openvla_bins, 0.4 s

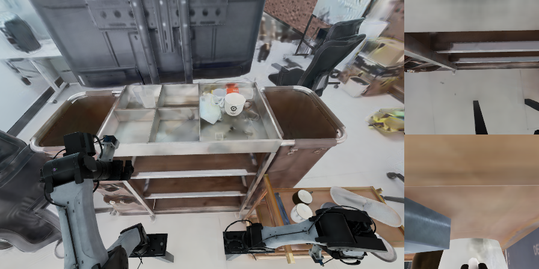R 506 459 797, -1 8 100, -100 3 -1, 9. L -310 134 599, 1 22 98, 100 -1 -1, 94. Camera 958, -2 -66 -75

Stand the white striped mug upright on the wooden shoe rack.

128 127 128 128 128 128 0 128 128 128 128 128 128 254
